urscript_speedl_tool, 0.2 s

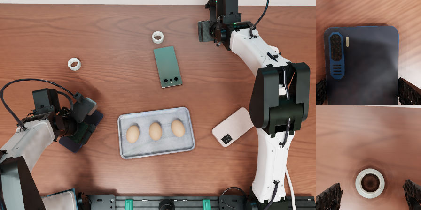R 196 720 540, -9 77 63, 99 0 14, 69. L -243 770 193, 18 94 27, 84 -1 -54, 75. Camera 785, 1 95 32, 100 -1 0

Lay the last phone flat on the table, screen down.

speedl(in_tool([-0.031, -0.001, 0.068, 0.00, 0.00, 0.00]), a=5) # right
rq_move(71) # right
speedl(in_tool([0.000, 0.000, 0.000, 0.00, 0.00, 0.00]), a=5) # left
rq_move(69) # left
